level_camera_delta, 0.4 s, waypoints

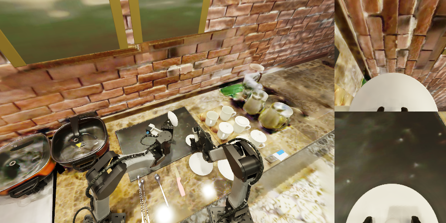R 192 857 558, -25 55 80, 95 0 30, 36. L 16 646 536, 11 2 99, 1 -100 2, 16. Camera 900, 1 72 69, 100 -1 0

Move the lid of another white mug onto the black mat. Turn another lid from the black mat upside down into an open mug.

R502473498501500502512 L500500500500500500484
